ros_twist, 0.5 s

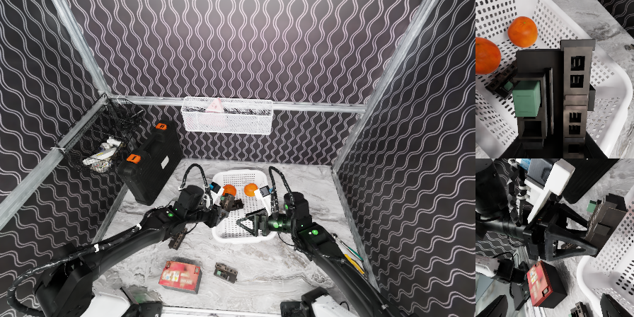R 235 -81 252, 27 90 -33, 59 -43 -68, 80. L 304 2 177, 40 -68 -62, -65 -68 33, 41. Camera -74 -43 884, 68 -2 -73, -1 -100 1

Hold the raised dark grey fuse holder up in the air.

right_twist: {linear: {x: 0.000, y: 0.003, z: 0.050}, angular: {x: 0.36, y: 0.03, z: 0.38}}
right_gripper: {position: 0.082}
left_twist: {linear: {x: -0.167, y: -0.018, z: 0.085}, angular: {x: -0.99, y: 0.22, z: -0.23}}
left_gripper: {position: 0.000}
